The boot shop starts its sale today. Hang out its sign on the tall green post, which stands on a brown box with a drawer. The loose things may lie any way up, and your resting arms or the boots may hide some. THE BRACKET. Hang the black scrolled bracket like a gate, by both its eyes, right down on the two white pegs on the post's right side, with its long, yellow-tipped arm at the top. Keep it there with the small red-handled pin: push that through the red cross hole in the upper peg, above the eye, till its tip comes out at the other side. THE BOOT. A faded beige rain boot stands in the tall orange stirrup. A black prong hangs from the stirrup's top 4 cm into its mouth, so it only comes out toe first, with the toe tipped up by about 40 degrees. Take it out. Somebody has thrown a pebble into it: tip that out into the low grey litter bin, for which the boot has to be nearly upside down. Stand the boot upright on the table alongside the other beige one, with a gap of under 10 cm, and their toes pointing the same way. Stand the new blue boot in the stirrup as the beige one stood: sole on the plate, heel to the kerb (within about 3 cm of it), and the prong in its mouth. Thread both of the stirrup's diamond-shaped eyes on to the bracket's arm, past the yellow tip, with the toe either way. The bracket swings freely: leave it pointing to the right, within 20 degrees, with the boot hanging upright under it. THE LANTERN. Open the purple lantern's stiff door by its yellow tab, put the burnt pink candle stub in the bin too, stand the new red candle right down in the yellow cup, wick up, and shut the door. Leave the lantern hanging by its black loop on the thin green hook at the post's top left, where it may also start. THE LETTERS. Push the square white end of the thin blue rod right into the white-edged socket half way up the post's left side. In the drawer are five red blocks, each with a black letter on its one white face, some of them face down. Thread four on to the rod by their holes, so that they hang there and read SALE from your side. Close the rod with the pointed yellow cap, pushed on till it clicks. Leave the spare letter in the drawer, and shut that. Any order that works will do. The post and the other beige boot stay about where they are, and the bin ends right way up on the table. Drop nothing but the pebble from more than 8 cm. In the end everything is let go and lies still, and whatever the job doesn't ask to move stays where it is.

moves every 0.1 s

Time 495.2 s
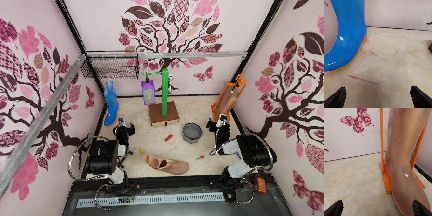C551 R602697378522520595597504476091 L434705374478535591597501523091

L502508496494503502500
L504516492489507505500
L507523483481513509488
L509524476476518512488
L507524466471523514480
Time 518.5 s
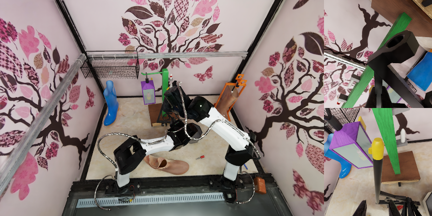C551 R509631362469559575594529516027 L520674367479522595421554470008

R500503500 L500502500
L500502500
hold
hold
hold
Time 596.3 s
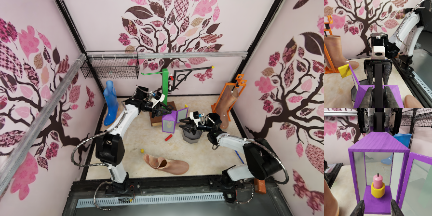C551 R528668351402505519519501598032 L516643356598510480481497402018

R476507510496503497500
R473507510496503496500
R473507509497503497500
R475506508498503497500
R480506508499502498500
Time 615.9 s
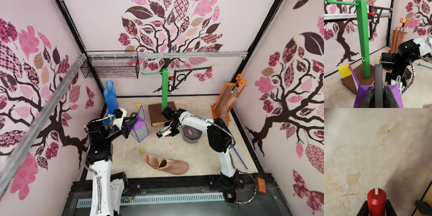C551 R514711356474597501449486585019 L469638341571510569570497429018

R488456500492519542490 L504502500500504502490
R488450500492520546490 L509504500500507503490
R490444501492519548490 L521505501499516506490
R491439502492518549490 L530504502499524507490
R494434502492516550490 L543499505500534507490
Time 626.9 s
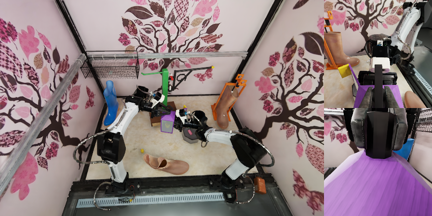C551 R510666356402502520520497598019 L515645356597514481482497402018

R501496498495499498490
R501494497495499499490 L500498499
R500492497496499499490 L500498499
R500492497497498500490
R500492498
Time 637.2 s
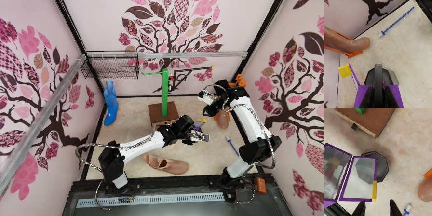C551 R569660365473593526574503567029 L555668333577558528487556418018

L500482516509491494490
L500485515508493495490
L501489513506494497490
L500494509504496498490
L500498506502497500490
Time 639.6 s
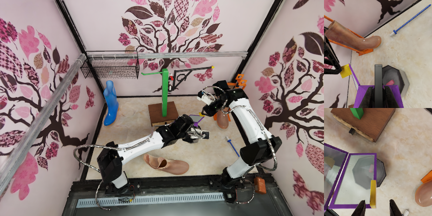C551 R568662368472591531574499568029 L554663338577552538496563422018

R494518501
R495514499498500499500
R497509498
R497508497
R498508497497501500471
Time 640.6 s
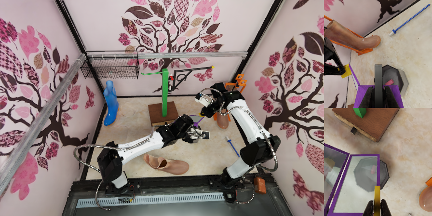C551 R565665367471591529573501569008 L554664337577552537495562422018

R500505498497503501493 L501498501
R500505497495505504493 L501498501
R500508496491510509493 L501498501
R500508494488514514493 L502497501
R502512492483520519493 L502496502
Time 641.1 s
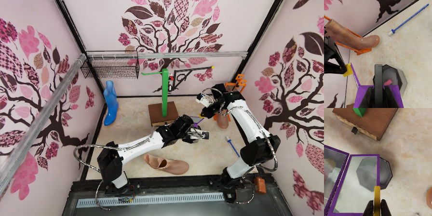C551 R566668366467591526577510563008 L554664337576553537495562421018

R501513490480524523493 L502496501
R500513488478527526493 L502496501
R499513487476529527493 L502495501
R496511486476529528493 L502495501
R494510485475530528493 L502495501
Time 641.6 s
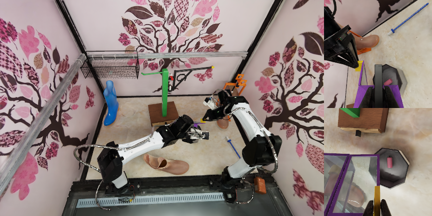C551 R570675361449585516584545529008 L554665337576554537494562422018

R491508485475530529493 L502495501
R491507485475530528493 L502495501
R488504486475531529493 L502495501
R486502486475531529493 L502495501
R484499487475531529493 L502495500
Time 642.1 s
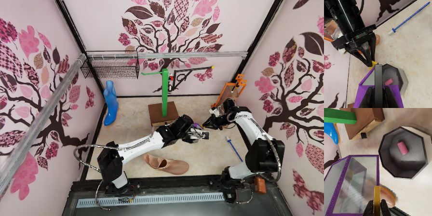C551 R569681354431570515568571482008 L554664338576553538495563422018

R483497488475530529493 L502496500
R482494490475530529493 L502496499
R482493491475530529493 L502497498
R481490492475529528493 L502497497
R481489494475529528493 L502498497
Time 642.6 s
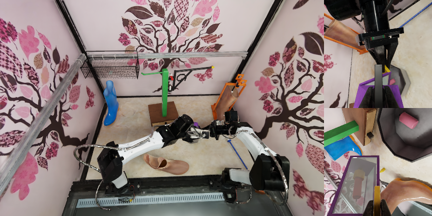C551 R563682347419552526529575441008 L554664338576552539496564423018

R481488495477526526493 L502499496
R482488495480524524493 L501500496
R484490496484518519493 L501500496
R486492496487514516493 L501500496
R489494497491508511493 L501500497
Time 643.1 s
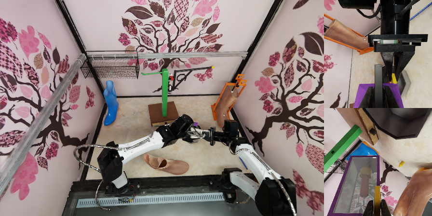C551 R558682342417540538496564423008 L554664338576552539495564423018

R491497495495503507493 L501500497
R493495497496501505493 L502498498
R494494498497500504493 L502497499
R494494499497499504521 L502497499
R494494499497499504521 L502497499
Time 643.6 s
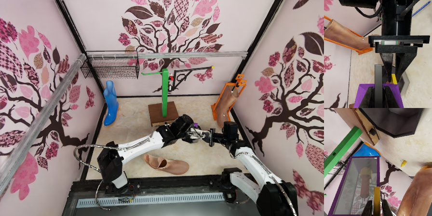C551 R557682341417539539492561421019 L555663337577552537494564423018

R495494499498498504517 L502498500
R497495500500498503500 L497503502
R497495500 L493508505498497503490
R498496500 L493509505499497504490
R498497500 L494509503499497504490
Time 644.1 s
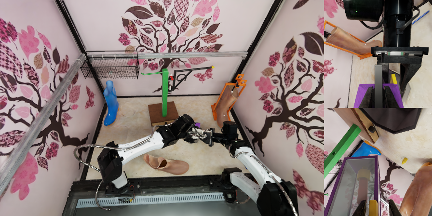C551 R556682341415538538491559420028 L556661336579549536496564423018

R499497500 L495509501499498504490
R500498500 L495509501499499503490
R500498500 L496507502
L497505501
L497505501
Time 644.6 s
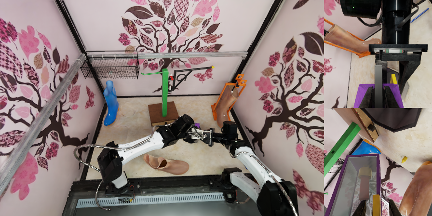C551 R556681341415537537491559420028 L556662336578551536495563423018

L498504501
L498504501
L498504501
L498503501
hold
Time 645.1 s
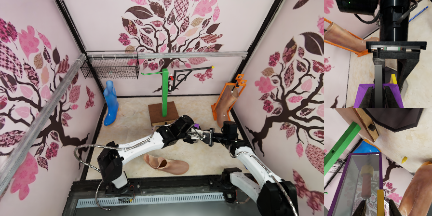C551 R556681341415537537491560421028 L555664336578552536495562422018

hold
hold
hold
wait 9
R502501495499499499500
R504503489497497499500
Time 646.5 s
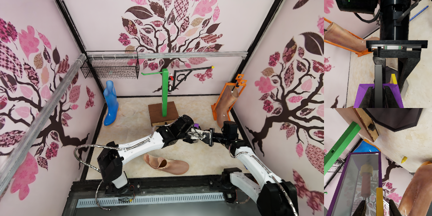C551 R556681340415537537492560420028 L555664337578552536494563422018

R512501484498496498500
R520499482499497497500
R534499492503500489500 L497497503501498500490
R544499501506503482500 L493495506501496500490
R547499510507501473500 L483490514503492500490
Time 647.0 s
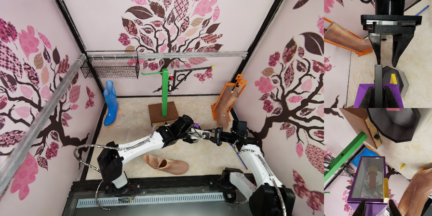C551 R569677342422545544495566425028 L554663337577552537495563423018

R545501514507498466500 L473484520504488499490
R529502510506491466500 L459476527504482498490
R517503506505487468500 L451472531504479496490
R509505502505482467500 L443470533502475494490
R506504502505477466500 L439471534499472492490
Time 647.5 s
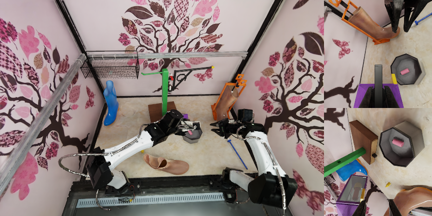C551 R577672348439566544531571437028 L538652348570544557516568428018

R514502504507475463500 L438472534497470488490
R522501505508474461500 L438473533495469485490
R529501506508476459500 L438475534493467482490
R532501506506476459500 L439474536493466479490
R529499508504478458500 L439475535493465476490
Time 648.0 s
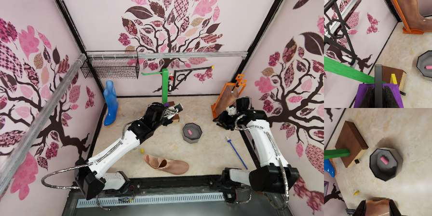C551 R584667354462583541576553463028 L514640362550533580555559441018

R525497510502479457500 L438473534495465474490
R517494511500481458500 L435470530497465473490
R515492513499483459500 L433465526499466472490
R514493512498488465500 L432461523502466471490
R513495511498491470500 L431459521504467470490
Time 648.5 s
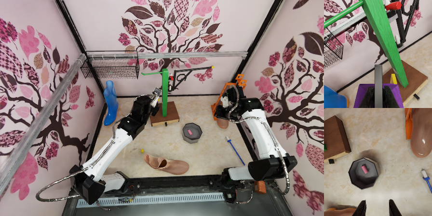C551 R586660360491590542598515489028 L488632373520525595588537471018

R510500507497495480500 L434460525506468469490
R506502506497497487500 L438461531507469469490
R504505503497499492500 L447466543508471471490
R503506501497500495500 L456473555508474473490
R503507500497501497500 L474486554506481479490
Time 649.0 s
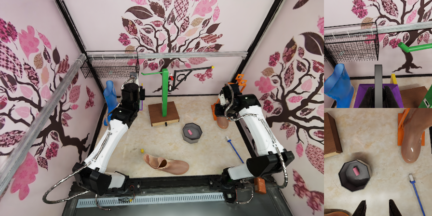C551 R587658362501591542600502493028 L464619388489516598599509509018

R503507500497501498500 L486493546504486484490
R503506500497501498500 L503494527504492489490
R502506501497501498500 L512491515504496493490
R502506501498501498500 L514490507504498494490
R501504500 L514490506504499495490
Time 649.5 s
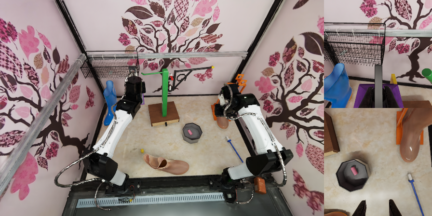C551 R588659363503591541600500493028 L464619396482516597598502518018

R500502499 L512493506503500495490
R500502499 L508496507502499496490
R500502499 L505496507502499496490
R500502499 L505496506502499496490
R500502499 L505496505502499496490
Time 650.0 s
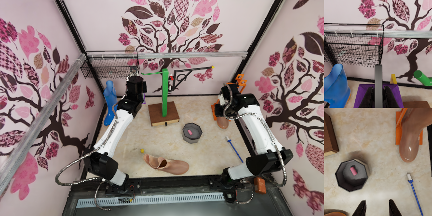C551 R588659363503591541600500493028 L465619397482516597598502518018

R500502499 L505496505502499496490
L505497504502499496490
L504498503501500497490
L502498502
L500498501
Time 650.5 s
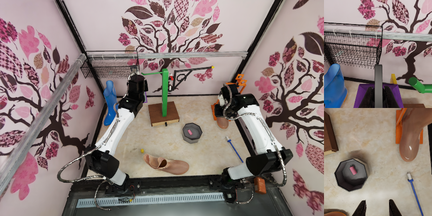C551 R588660362503592540600499493028 L466618398482515597598498518018

hold
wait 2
L500500499500499501490
L500499499
L502498499
L505498499501499502490
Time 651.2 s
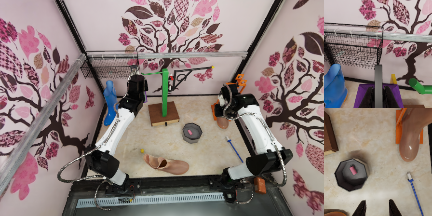C551 R588660362503592540600499493028 L466618398481515597598498519018

L507497499
L508498500
L506499501
L505499501
L503499501
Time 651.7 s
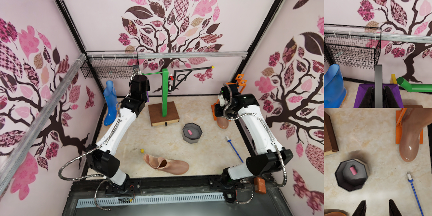C551 R588660362503591540600500493028 L469617398481514597598498520018

hold
hold
hold
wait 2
L504500500
L506500501
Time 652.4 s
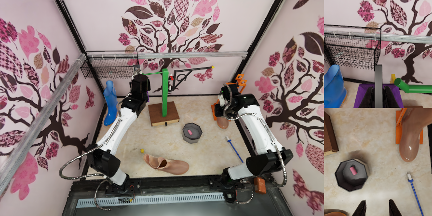C551 R588660362503591540600500493028 L470617398480513597598498520018

L507500501
L508501501
L507502501
L506502501
L506503502
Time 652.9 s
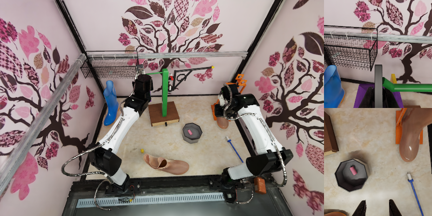C551 R588660362503591540600500493028 L473617398481513597598499519018

L506503502
L507503502
L508504501
L507504501
L507504501
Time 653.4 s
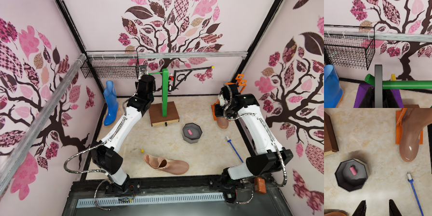C551 R588660362503591540600500493028 L477618399481513597598500519018

L505503502
L505503502
L506503502
L507502502
L507501501
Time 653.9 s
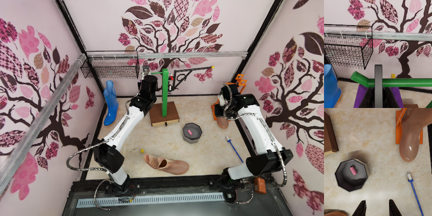C551 R588660362503591540600500493028 L480619400481514597598500519018

L507501501
L506502501
L506502502
L505502502
L503505501
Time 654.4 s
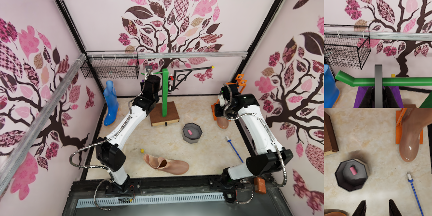C551 R588660362503591540600500493028 L483620400481513597598501519018

L502507500
L501509500
L500510500
L500512501
L499512500
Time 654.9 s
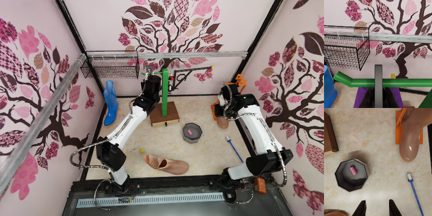C551 R588660362503591540600500493028 L483619400481511598598499519018

L499512500
L499512500
L499513500
L499510500
L499505499
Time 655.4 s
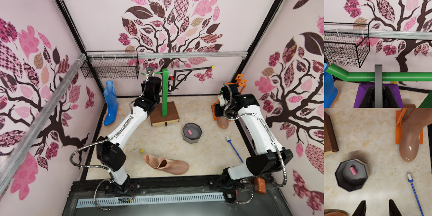C551 R588660362503591540600500493028 L483622401481513597598500520018

hold
hold
hold
L499500499500500501527
L499500499500500501527
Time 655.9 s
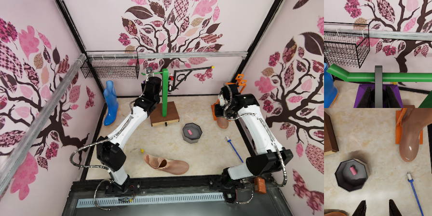C551 R588660362503591540600500493028 L483621401481512597598498520032

L499501499499500501522
L500508499496500503500
L501513501495501503500
L501513501495501503500
L501513501495501503500
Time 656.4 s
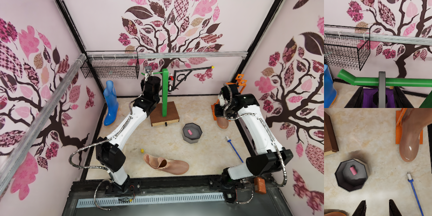C551 R588660362503591540600500493028 L483619400480510597598497520043

L501511501496501503500
L501509501497501502500
L502506501
L502502501
hold
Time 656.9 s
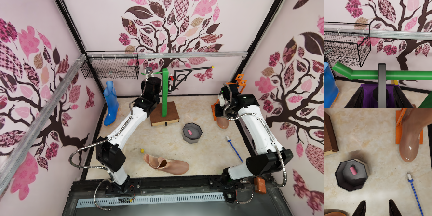C551 R588660362503591540600500493028 L483622400480513597598499520043

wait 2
R502504502501495501500 L500499498
R504508505502491501500 L500499494500499500500
R515521503503485500500 L500499485500498500500
R525531501504481500500 L500497476500497500500
R537544496504479499506 L504495462499499501500
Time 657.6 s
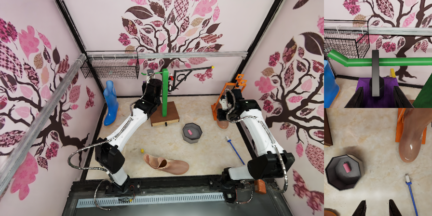C551 R595669360499592539600500501029 L485624397481515597598501519043

R542549495506477499506 L506493454498500501500
R545553495508477498507 L509493453494508501500
R545554495509477497500 L510494457489516501500
R544553493511477497500 L485496463482519501500
R545553492512478496500 L464498466477521500500
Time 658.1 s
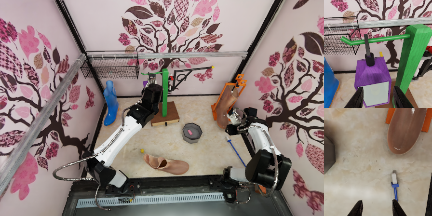C551 R616695351493592538599501517037 L487620380497525597600505502043

R541551489510482497500 L454501472475520499500
R537549488508485497500 L458507474474520499500
R523539489505490500500 L471514484479519499500
R513530488502494502500 L476520494483515500500
R504515495502495503500 L482521502488509500500
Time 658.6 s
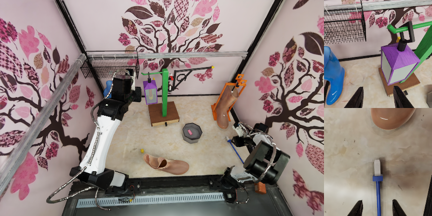C551 R629713343491591541597499524037 L466620375510546588599502488043

R499507500502496503500 L487514507493505499500
R497504501501497503500 L496505506497504499500
R495503501501497503500 L499500505
R495503499500498504500 L501497503
R494504499500498504500 L500495503
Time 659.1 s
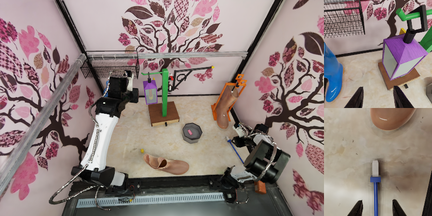C551 R630713344490590542597498526037 L464623376514551585599500484043

R495504499499499503500 L499495503
R496503498 L499495503
R497501498 L498496503
R498501498 L499499503
R498501498 L499499502
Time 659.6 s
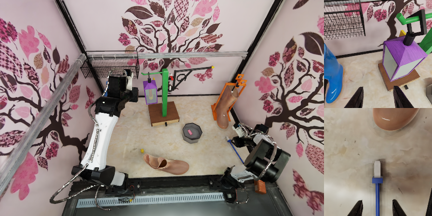C551 R629714344489590542596500526037 L464622377514550585599500484043

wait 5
R502502503501500499500
R504503505502500498500
R504509507503500498500
R505514509503500497500
R505518510503501498500
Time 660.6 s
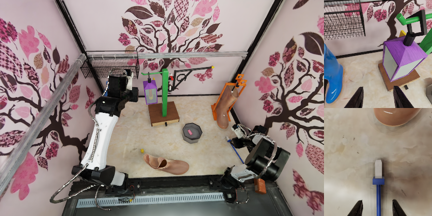C551 R629718344488590542596501527037 L464622377514550585599500484043

R504519513503501498500
R503517514503501498500
R502515514503501498500
R502512512502501498500
R502510511
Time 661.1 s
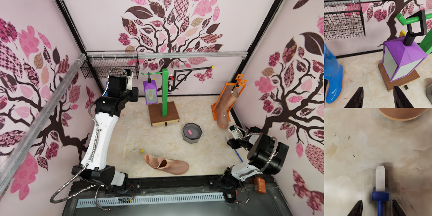C551 R627725346487590541596502527037 L464622377514550585599500484043

R502507508501501498500
R502505505
R503503504
R503502503
R504501503500501499463
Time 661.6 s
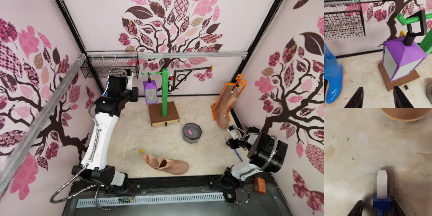C551 R627727347487590542596501528028 L464622377514550585599500484043

R504501503500501499463
R504501502500501499482
R504501502500501499482
R504501502500501499482
R502497499498501500490
R499494496497501501490
R499486496497501501490
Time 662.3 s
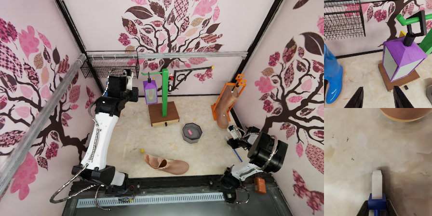C551 R626727347486590541596502527019 L464622377514550585599500484043

R500478498
R504473502501501498490
R507471507504501496490
R506478507504500496490
R505485505502500497490
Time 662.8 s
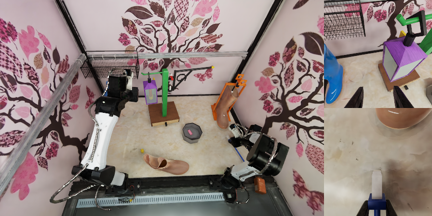C551 R627722347487590541596502527020 L464622377514550585599500484043

R504489503
R504489504
R503490504502500498490
R504489505503500498490
R503490504503500498490
